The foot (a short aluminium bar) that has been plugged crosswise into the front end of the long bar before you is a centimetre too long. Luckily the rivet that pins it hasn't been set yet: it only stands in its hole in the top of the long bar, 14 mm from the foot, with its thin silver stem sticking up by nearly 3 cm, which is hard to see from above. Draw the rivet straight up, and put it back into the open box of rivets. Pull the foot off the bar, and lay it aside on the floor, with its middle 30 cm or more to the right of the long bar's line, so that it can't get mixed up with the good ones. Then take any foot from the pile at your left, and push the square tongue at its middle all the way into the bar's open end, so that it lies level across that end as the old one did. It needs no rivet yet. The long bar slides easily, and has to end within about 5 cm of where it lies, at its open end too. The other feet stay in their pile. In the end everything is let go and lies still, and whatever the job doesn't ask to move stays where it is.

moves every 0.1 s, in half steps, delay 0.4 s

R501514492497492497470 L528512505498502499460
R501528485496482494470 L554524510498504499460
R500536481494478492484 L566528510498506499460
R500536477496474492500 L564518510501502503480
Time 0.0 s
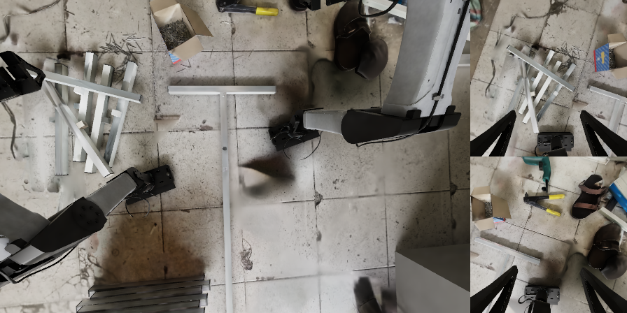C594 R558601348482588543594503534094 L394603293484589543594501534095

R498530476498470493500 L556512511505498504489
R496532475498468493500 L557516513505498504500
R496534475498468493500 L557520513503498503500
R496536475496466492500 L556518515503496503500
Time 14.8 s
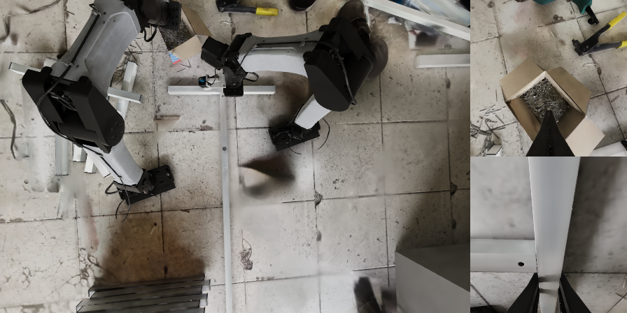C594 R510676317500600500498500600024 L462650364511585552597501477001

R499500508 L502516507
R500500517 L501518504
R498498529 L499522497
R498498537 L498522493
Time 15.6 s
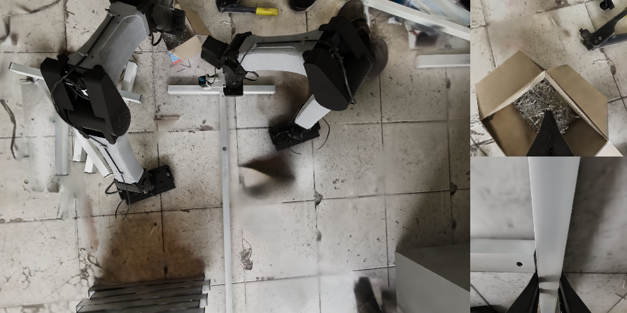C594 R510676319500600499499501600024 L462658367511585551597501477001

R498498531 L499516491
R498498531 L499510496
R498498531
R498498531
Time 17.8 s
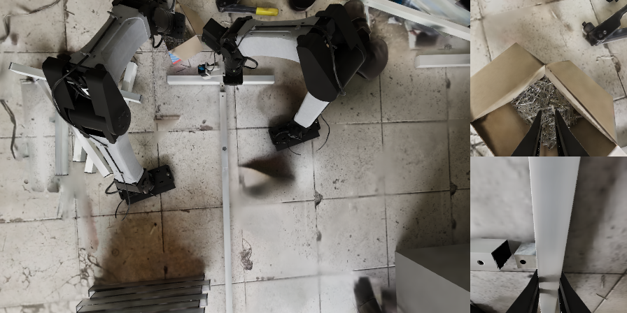C594 R511676328500600499497501600024 L461661365510587548597501477020

R575480484497506497490 L449408465500522506533
R584484485496508499490 L439438457494528511518
R580484488498508499490 L435452456492532512500
R577486486498508499490 L437456457492534512500
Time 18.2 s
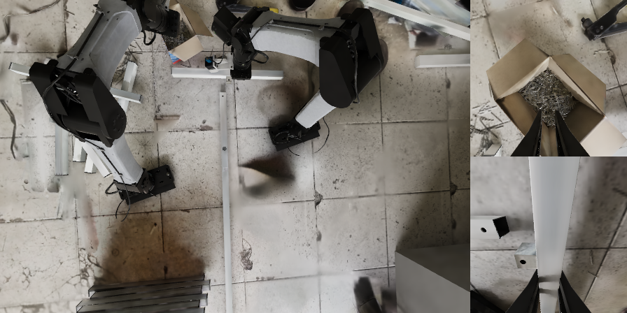C594 R518669330498600501500499600024 L457651362511588546597502474035

R575490486498508499490 L440452458494538511500
R575492484498512499490 L442448459495538509500
R576492482497514501490 L443448457495538509500
R576494478497518501490 L443450457494538511500
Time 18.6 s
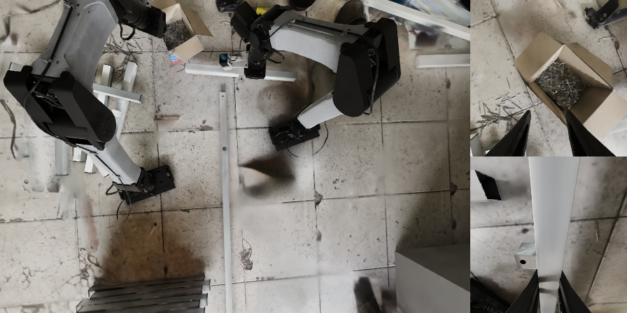C594 R530667330499600501507499600024 L446650357511592538593504463052

R574494477497520501490 L445454458494540511500
R572496474497524501490 L446458456492540510500
R571496472496528501490 L444464455492540510500
R570498469496530501490 L442472452490538509500
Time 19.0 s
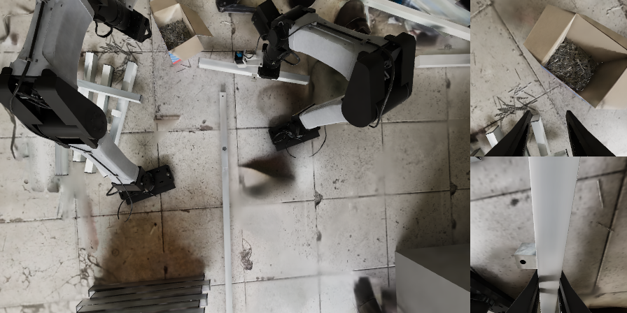C594 R543666330500600501517499599024 L434649352512594531586506449052

R570498469496530501490 L443480451488538511500
R568500469496530501490 L446484449486538510500
R568500469496530501490 L445488451486540510500
R566500470496530501490 L446496449483538511500
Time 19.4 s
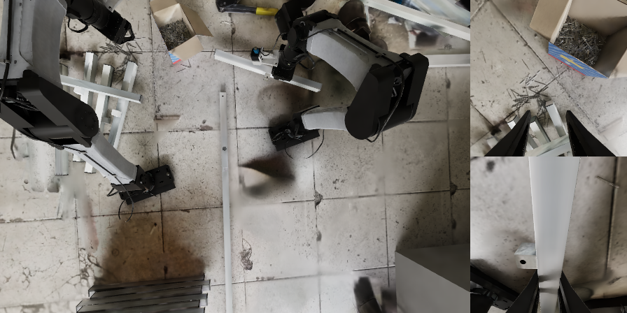C594 R555666329500600501533499595024 L423645348511596526576508436052

R566500470497530501490 L442500448482538511500
R566502470497528501490 L441500445481538512500
R564502469497528501490 L440500447481538512500
R561502470496528501490 L439498445481538512500
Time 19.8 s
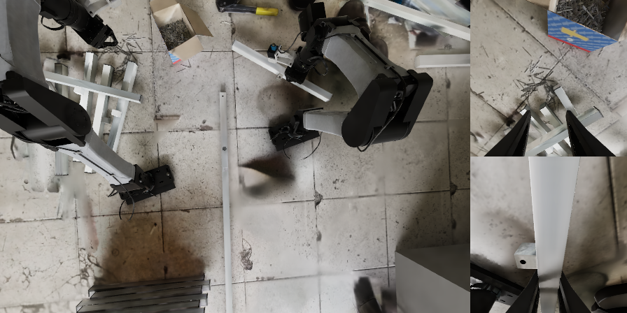C594 R567665327500600501551499586024 L413644343510597520565509424052

R561502470495528502490 L439498445481538512500
R559504472497526503490 L439498445481536512500
R555508475497526503490 L439498445481536512500
R539520480497518503490 L439498445481536512500
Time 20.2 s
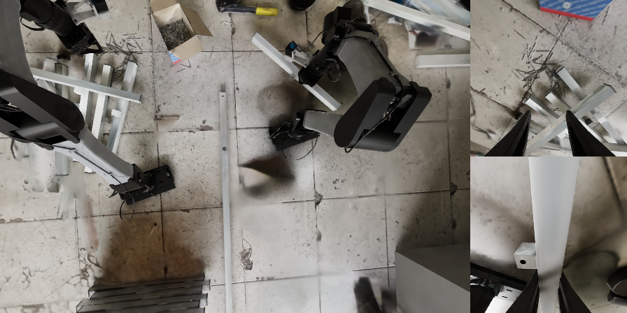C594 R579666325500600501567499575024 L403645337508599513552508415052

R528528486497512501490 L439498445481538512500
R515538493499506502490 L439498445478538514500
R509546493 L439498445478538514500
R502546494 L439498445479536512500
